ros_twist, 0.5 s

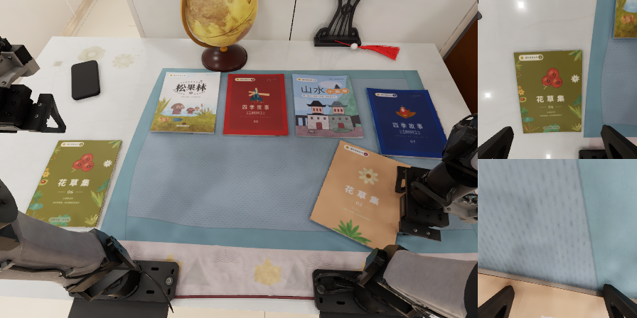R 158 -329 14, 4 -5 -100, -98 21 -5, 92. L 233 397 176, 24 -1 -97, 0 -100 1, 92. Camera -45 -5 545, 51 5 -86, 5 -100 -2

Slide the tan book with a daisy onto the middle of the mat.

right_twist: {linear: {x: 0.007, y: 0.043, z: 0.000}, angular: {x: 0.00, y: 0.01, z: -0.03}}
right_gripper: {position: 0.092}
left_twist: {linear: {x: -0.001, y: 0.000, z: -0.001}, angular: {x: 0.00, y: 0.00, z: 0.00}}
left_gripper: {position: 0.092}
